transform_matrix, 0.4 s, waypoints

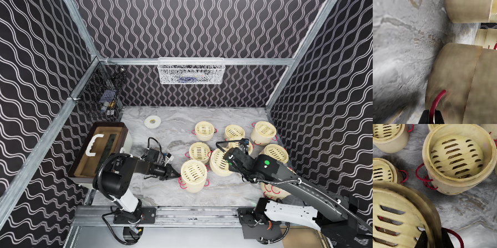R 201 -184 204, 59 -6 -80, -18 -98 -6, 15. L 194 104 27, -6 -88 -47, -1 -47 88, 7. Camera -115 57 895, 62 0 -79, 0 -100 0
right matrix: 0.786 -0.176 0.593 0.201 -0.178 -0.982 -0.057 -0.184 0.592 -0.060 -0.804 0.204; gripper: 0.015
left matrix: 0.998 -0.013 -0.058 0.194 -0.057 -0.475 -0.878 0.104 -0.016 0.880 -0.475 0.027; gripper: 0.007

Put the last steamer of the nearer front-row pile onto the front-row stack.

right matrix: 0.765 0.291 0.575 0.215 0.223 -0.957 0.187 -0.113 0.604 -0.015 -0.797 0.260; gripper: 0.000
left matrix: 0.998 -0.014 -0.057 0.195 -0.057 -0.474 -0.879 0.104 -0.015 0.880 -0.474 0.027; gripper: 0.005
